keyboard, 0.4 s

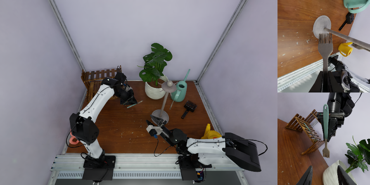R 65 645 314, -70 -10 70, 53 -73 43, 43. L -24 629 422, 66 75 -2, 74 -65 15, 9. Camera 883, 0 78 63, 100 0 0

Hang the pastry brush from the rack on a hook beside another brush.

R> a15 f3 s3 i3 e1 l1 L> d23 f15 s14 k6 l1 x9
